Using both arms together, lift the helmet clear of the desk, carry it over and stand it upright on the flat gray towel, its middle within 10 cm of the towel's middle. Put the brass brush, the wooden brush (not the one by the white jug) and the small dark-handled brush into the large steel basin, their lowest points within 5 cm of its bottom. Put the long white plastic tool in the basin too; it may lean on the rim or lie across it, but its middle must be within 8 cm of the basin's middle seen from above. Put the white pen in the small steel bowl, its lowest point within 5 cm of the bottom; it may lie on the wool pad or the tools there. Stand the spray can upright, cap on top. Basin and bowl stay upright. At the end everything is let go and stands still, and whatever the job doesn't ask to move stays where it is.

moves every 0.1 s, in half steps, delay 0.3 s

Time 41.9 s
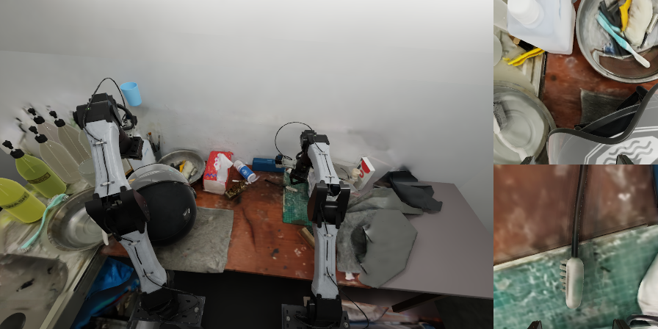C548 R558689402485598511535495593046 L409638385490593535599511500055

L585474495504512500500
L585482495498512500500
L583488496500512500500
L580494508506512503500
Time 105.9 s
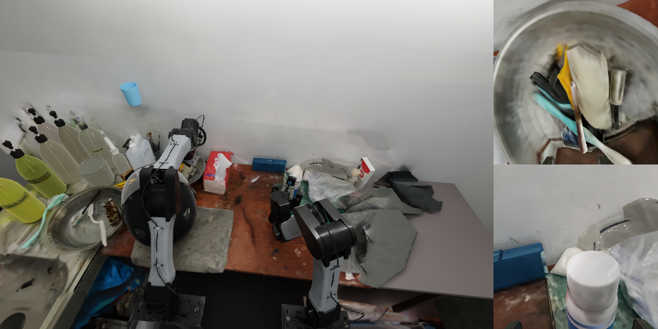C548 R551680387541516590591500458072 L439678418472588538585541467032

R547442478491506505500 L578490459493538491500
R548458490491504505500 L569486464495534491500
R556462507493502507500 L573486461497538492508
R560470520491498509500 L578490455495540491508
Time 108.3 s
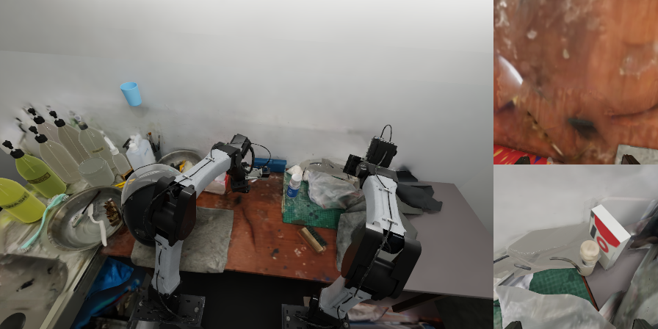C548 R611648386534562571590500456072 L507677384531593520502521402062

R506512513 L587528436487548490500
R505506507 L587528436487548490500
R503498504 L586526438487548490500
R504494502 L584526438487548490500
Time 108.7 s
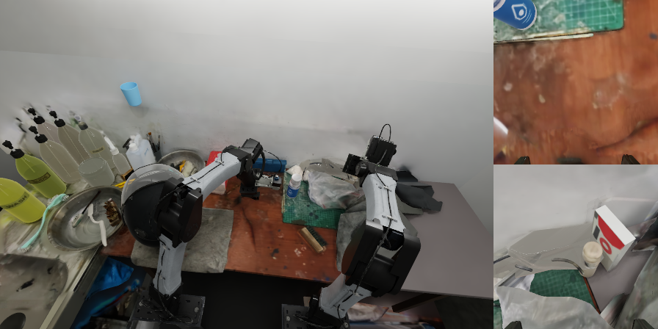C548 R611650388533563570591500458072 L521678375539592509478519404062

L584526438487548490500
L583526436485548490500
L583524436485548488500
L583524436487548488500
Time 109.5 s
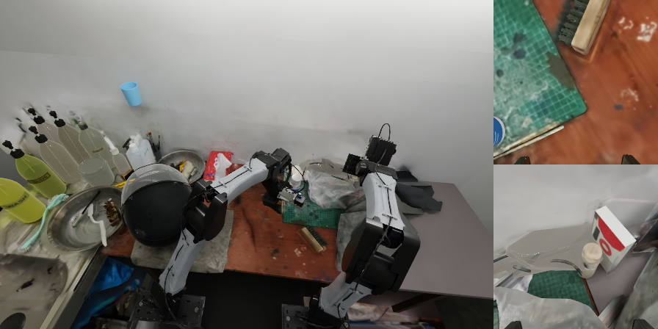C548 R611649388533563571591499459072 L545682361543589486440517422062

L574526437489524495500
L566526444489518495500
L553524448488512499500
L533522462488508499500
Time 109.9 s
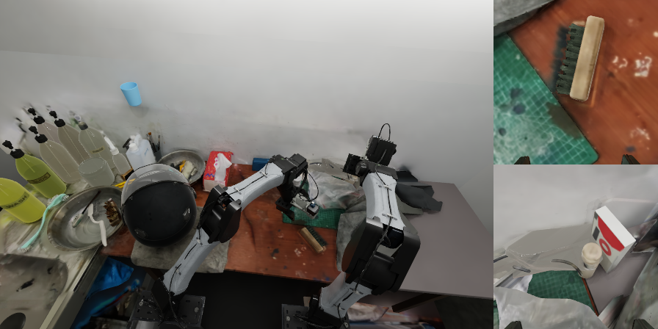C548 R611649388533563571591499459072 L558684354543587478428519433062

L527524465488504500500
L525524465486502502500
L527526465486502502500
L525528463485502504500
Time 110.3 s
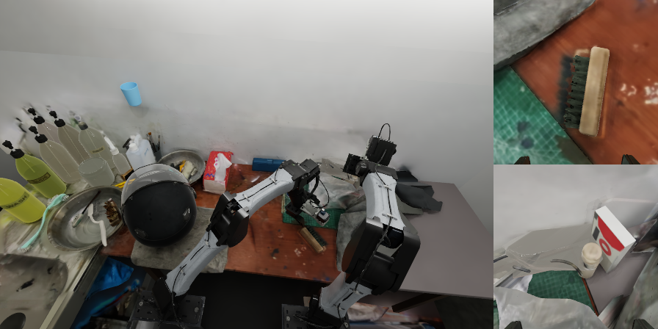C548 R611649388533563571591499459072 L564684350544587476425520437062

L523528463485500504500
L522526467486500502500
L520526466488500502500
L520526468488500502500
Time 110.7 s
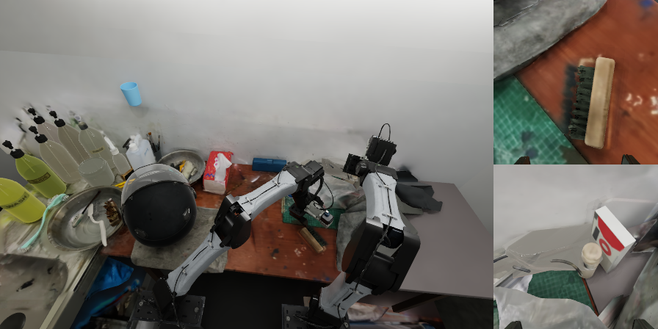C548 R611649388533563571591499459072 L567684348544586476425520437062

L516526472487500504500
L513526477488500502500
L507528479487502504500
L503526478487502504500
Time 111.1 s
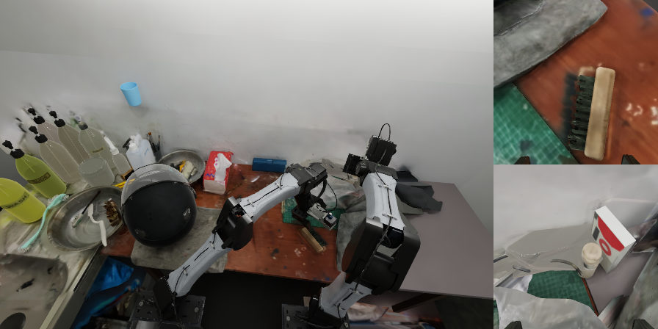C548 R611649388533563571591499459072 L570684346544586475425521437062

L505526478487502504500
L505526478487502504500
L504524480490502503500
L504514484492500501500
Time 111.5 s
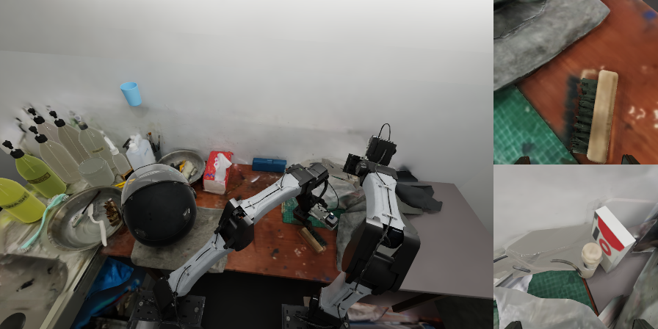C548 R611649388533563571591499459072 L570685346544586475425520437062

L501504488
L499492494
L500486500
L500486500
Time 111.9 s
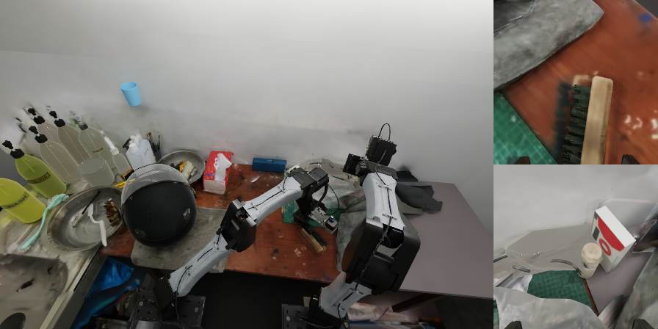C548 R611649388533563571591499459072 L570690344542586470425514436062

L500486502
L500486502
L500482502
L500480502
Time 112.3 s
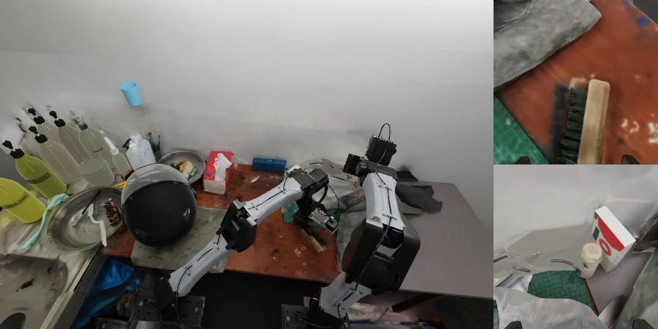C548 R611649388533563571591499459072 L570691343541586469425513436062

L500482502
L500488502
hold
L500506502
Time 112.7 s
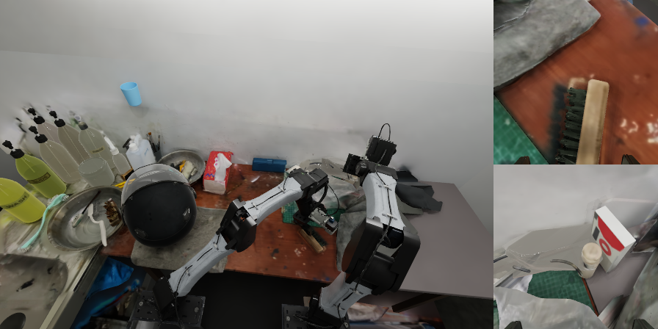C548 R611649388533563571591499459072 L570688343542585470425514436062

L498508500
L500506502
L498506500
hold
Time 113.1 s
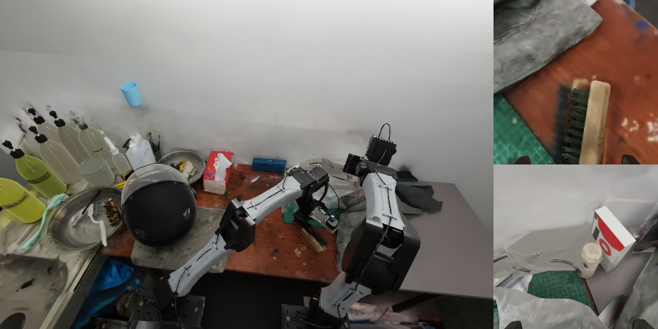C548 R611649388533563571591499459072 L570687343543585470425515436062

hold
L502526498500500504500
L504548497499500506500
L505566493497500508500
L503572488495500511500
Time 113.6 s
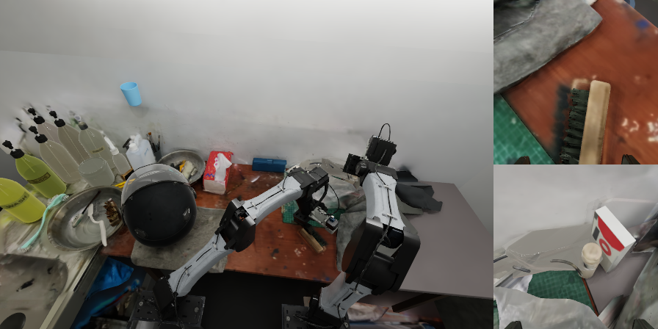C548 R611649388533563571591499459072 L571688343543585470425515436062

L501560490497498510500
L505560495497498510500
L499568494495498511500
L499562494495498511500
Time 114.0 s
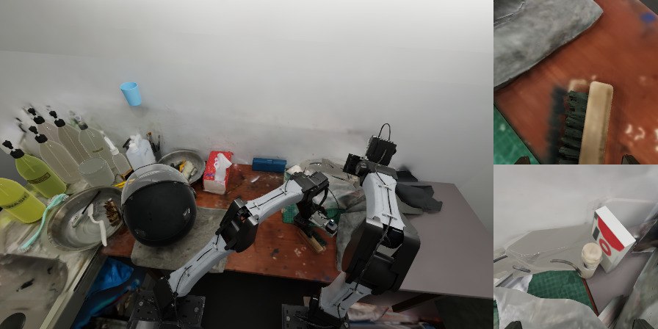C548 R612649388533563571591499459072 L572693343542586470425514436062

L499568494495498511500
L499574494495498511500
L497572494495500511500
L493572491494500513500
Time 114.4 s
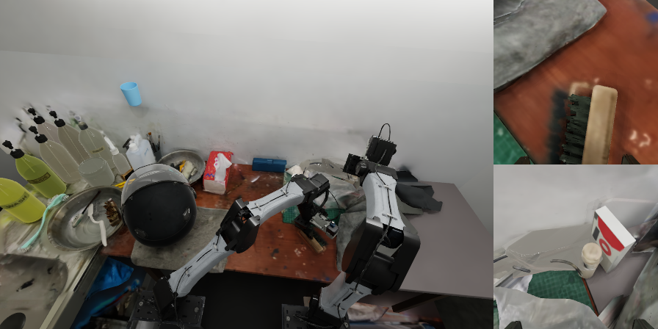C548 R612649388533563571591499459072 L572695342542586470425514435062

L495574493495500511500
L495572493495500511500
L493568493495500511500
L491562493495500511500
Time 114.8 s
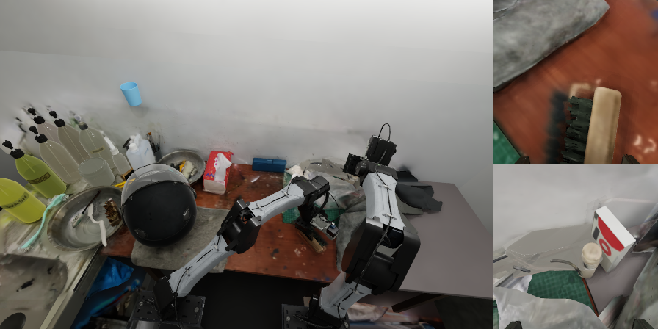C548 R612649388533563571591499459072 L573698342542586470425514435062

L493560493495500511500
L493556493495500511500
L493554493495500509500
L495544495497500508500
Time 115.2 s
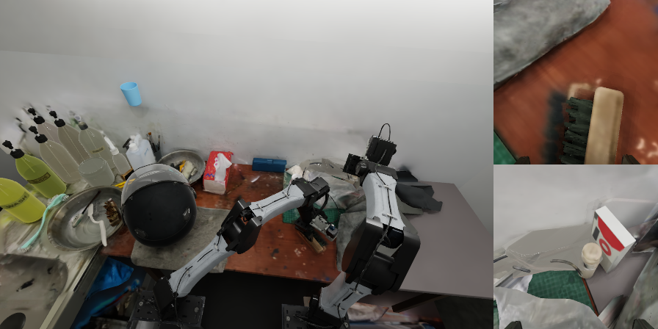C548 R612649388533563571591499459072 L573700342541586470425513435062

L496524498498500504460
L498510500500500502460
L500504500500500502460
L500504500500500502461
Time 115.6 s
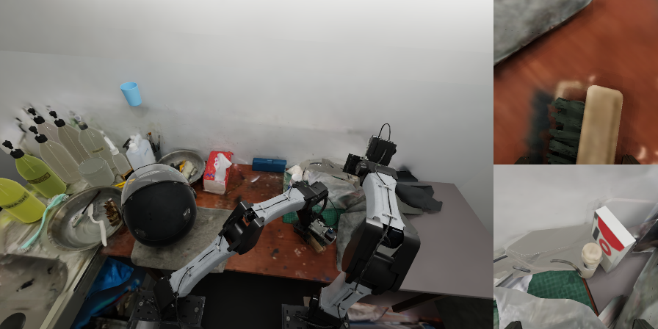C548 R612649388533563571591499459072 L572706341538587468424509435052

L500504500500500500461
L500504500500500500461
L498504500
L498504500
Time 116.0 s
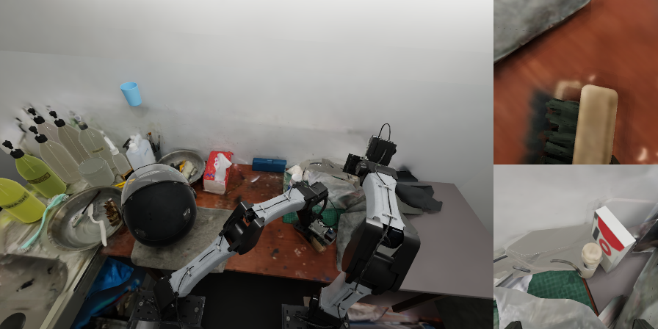C548 R612649388533563571591499459072 L572706341538587468424509435039

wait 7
L496470500500498502490
L492436499
L486396502502492500490
L489358511507486493490
L468340512507482491490
L480352516510486485490
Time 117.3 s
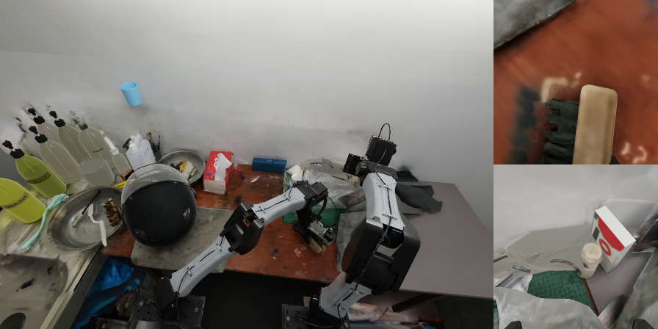C548 R612649388533563571591499459072 L570705340533588466425503434039

L464338514512484485490
L440346515510482487490
L416356514509478493490
L415366518509476491490
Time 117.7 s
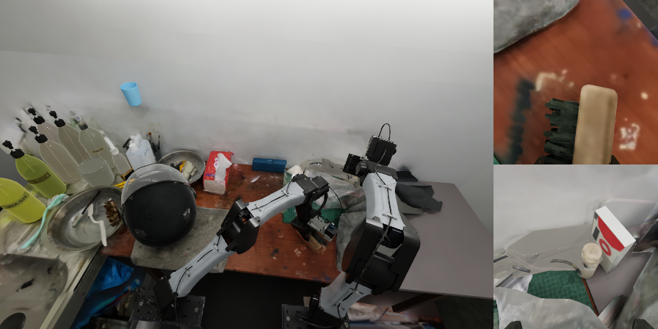C548 R612649388533563571591499459072 L566694339532589467428500431039

L421378518511476489490
L422396512509476491490
L420408510509476493490
L418414510509474493490
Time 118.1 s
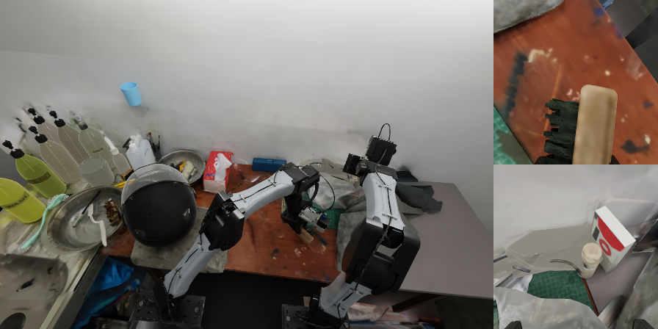C548 R612649388533563571591499459072 L553680339532590471435499424039

L418416510511474493490
L414420509511472493490
L414424509511472491490
L412430509511472493490
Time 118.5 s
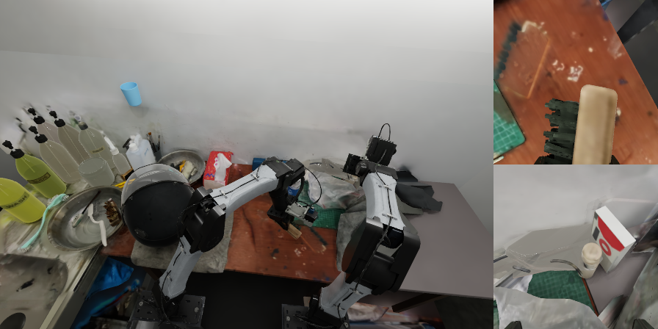C548 R612649388533563571591499459072 L539673340533591476446497416039

L410434507511470493490
L415438505511472493490
L413440505511470493490
L413442505511470493490
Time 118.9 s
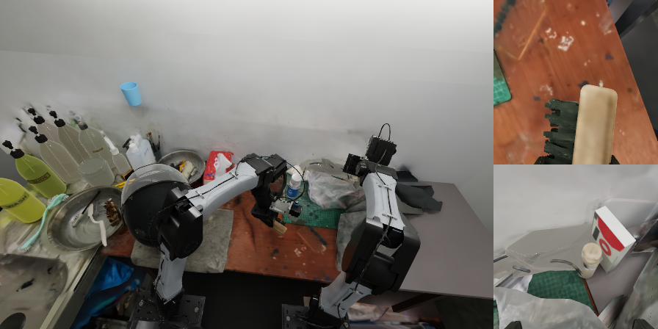C548 R612649388533563571591499459072 L525669340534592481458497409039

L415444505511470495490
L413444503511468495490
L409446499508466497490
L410448495508466497490
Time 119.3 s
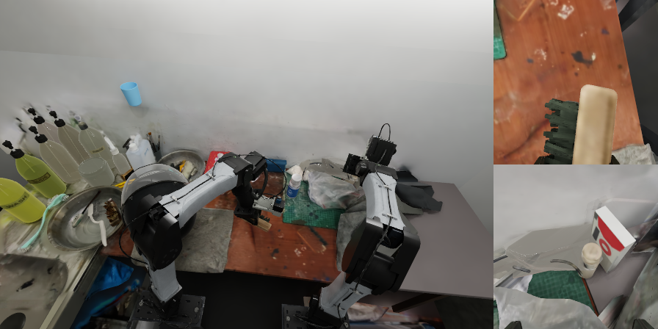C548 R612649388533563571591499459072 L511666341535593488472498404039

L410448495508466497490
L410448493508466499490
L412450493508466499490
L414452491510464499490
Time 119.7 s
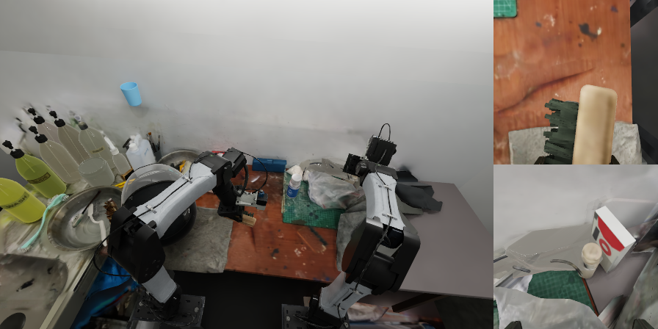C548 R612649388533563571591499459072 L498662341535593494489498401039

L415452489510464499490
L413450487510462499490
L413450487510460499490
L415450483508460501490
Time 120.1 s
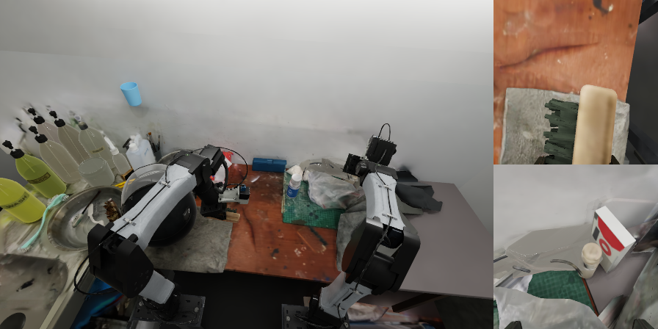C548 R612649388533563571591499459072 L484658341533594501508498400039

L416450481508458501490
L417446484510458501490
L419440486514458502490
L421434484524456503490
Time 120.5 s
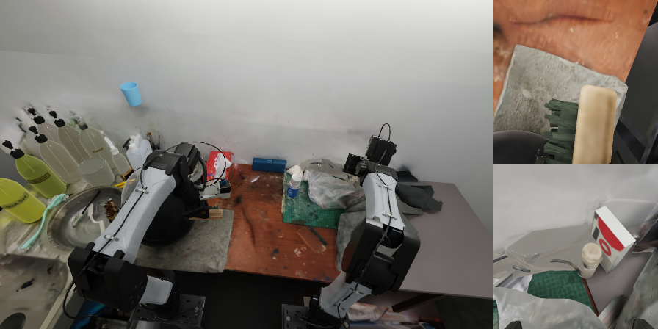C548 R612649388533563571591499459072 L471655340531595505527497404039

L423428486534456502490
L424422480538456505490
L426422477537456507490
L427426475537454509490
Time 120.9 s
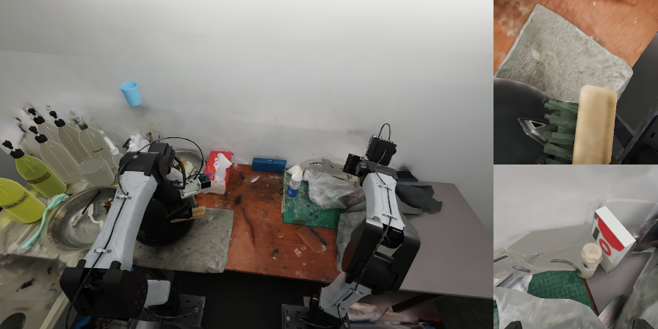C548 R612649388533563571591499459072 L456650338527595515553499415039

L427428475535454510490
L423434474531454514490
L422438478527454513490
L420448480521456513490
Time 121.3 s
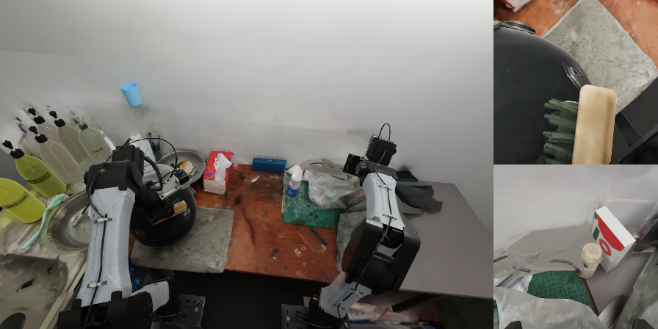C548 R612649388533563571591499459072 L445644335519593531570509429039

L420454480515456512490
L419460484509458509490
L419468488503460506490
L418478492500460504490
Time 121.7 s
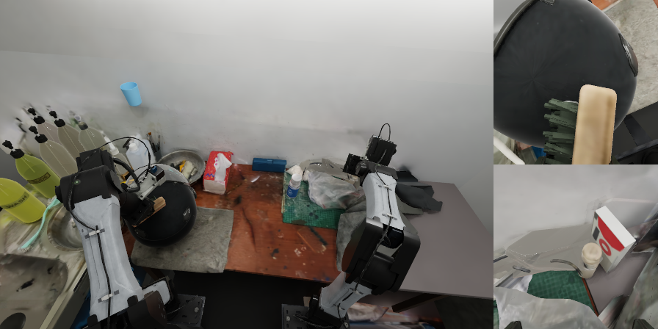C548 R612649388533563571591499459072 L431639333506591541586517451039

L421484490500460502490
L422486492498460500490
L420488496496460498490
L419492500495460495490
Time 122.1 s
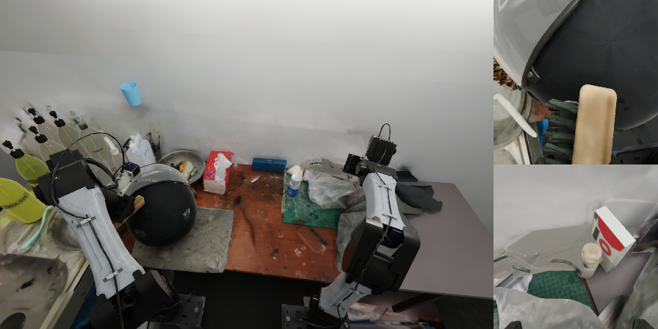C548 R612649388533563571591499459072 L417640333498593538595514471039

L421496500493460495490
L423498500494460497490
L425498501496460500490
L423500502501462506490
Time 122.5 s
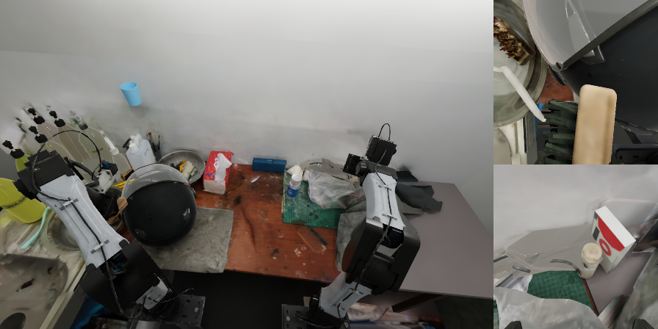C548 R612649388533563571591499459072 L404644333498596529599505490039

L421500506505462511490
L423504506504464513490
L425508505503464510490
L427514503501464508490
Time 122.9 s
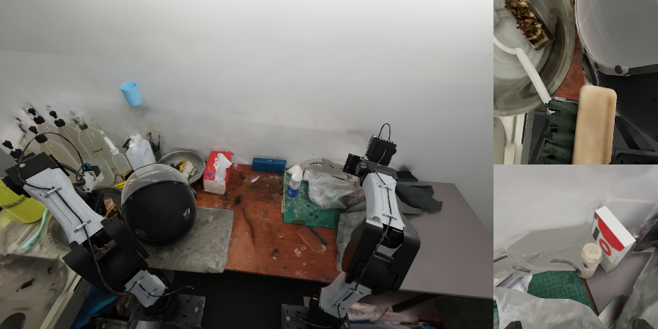C548 R612649388533563571591499459072 L392650335498597523600500509039

L427516503501464508490
L427518503501466508490
L427518501501466508490
L427522501501466508490
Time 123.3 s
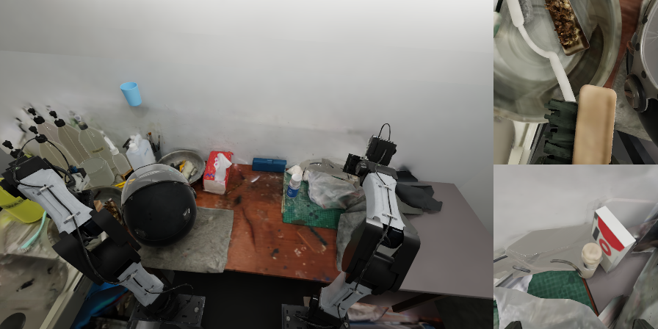C548 R612649388533563571591499459072 L380656338492597522597503525039

L427522501503468510490
L429522501501468510490
L434526498501470508490
L434532498499470508490
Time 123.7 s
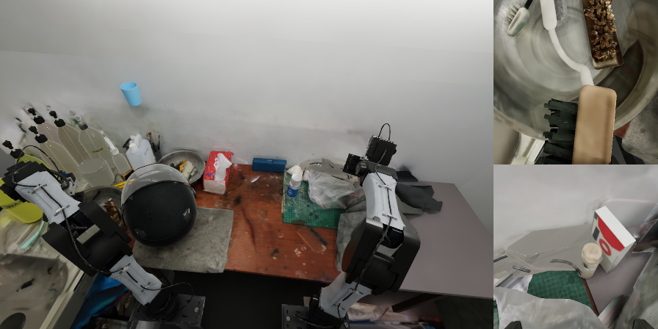C548 R612649388533563571591499459072 L369665340488597519592504539039

L434532498501470508490
L438534496499470508490
L440536496501470508490
L444542495499472508490
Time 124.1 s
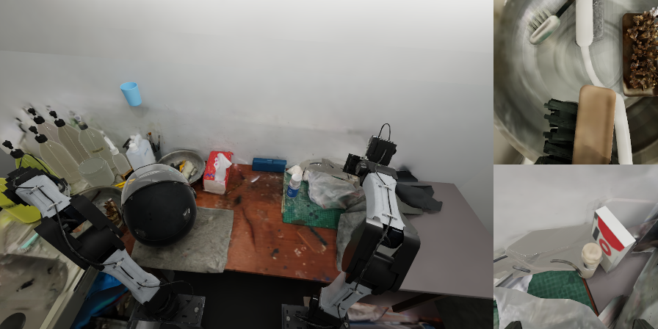C548 R612649388533563571591499459072 L359674343484597517586506551039

L453542492499472508490
L468528486499478506490
L474522485499484506490
L475514487499488506490
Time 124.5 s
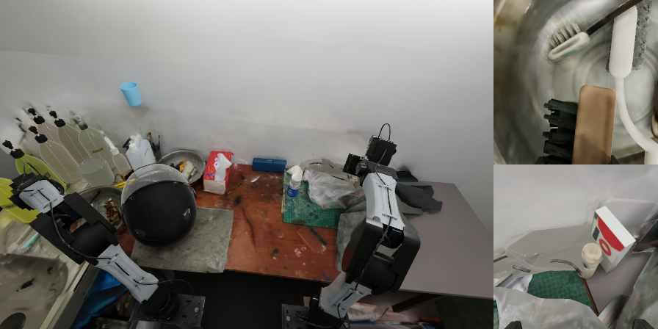C548 R612649388533563571591499459072 L350686345480597514579507562039

L475514489499490506490
L479514487500490504490
L481502488499492506490
L483496488499492506490
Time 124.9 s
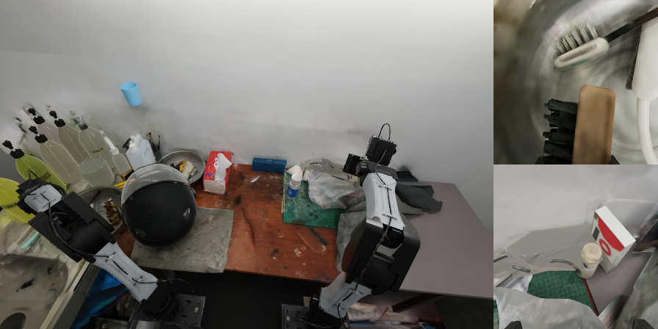C548 R612649388533563571591499459072 L348692345479597513575507565039

L483494488501494506490
L483498488501494506490
L485500488499496506490
L485500488500496504490
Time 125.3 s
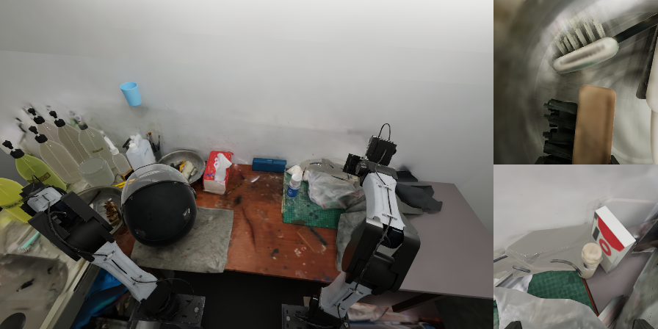C548 R612649388533563571591499459072 L347696345479597512574508567039

L485498488499496506490
L483492490501496506490
L485486488501496506490
L485482488501496506490
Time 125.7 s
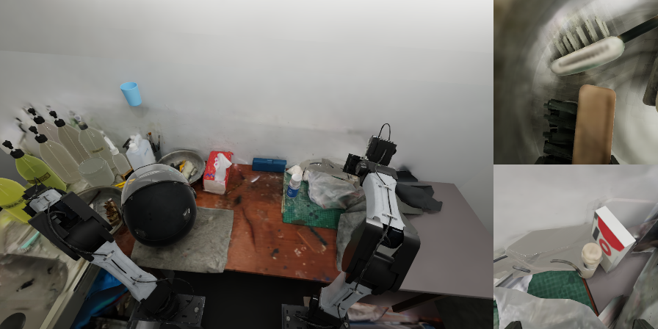C548 R612649388533563571591499459072 L347699345479597512574508567039

L485480490501496506490
L485480490501496506523
L483478490501496506523
L485478492501496506520
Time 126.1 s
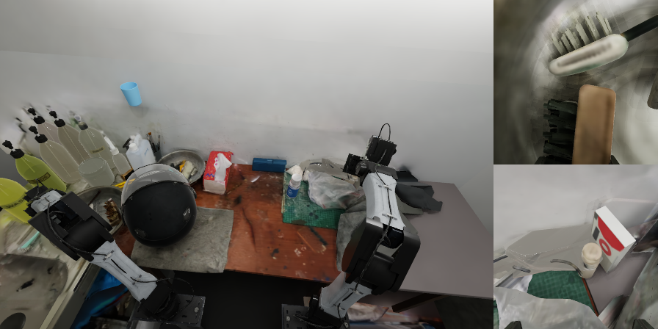C548 R612649388533563571591499459072 L347700345479597512574508567038

L488480497501498506500
L490480501
L492480501
L492480501
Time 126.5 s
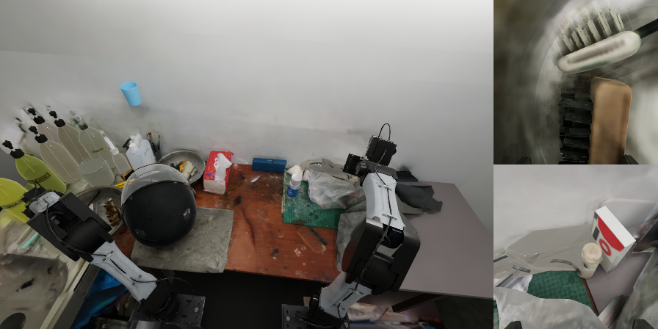C548 R612649388533563571591499459072 L347700343479597511573508568060

L492480501
L492482503
L494482503
L495484505
L497488506
L498494504
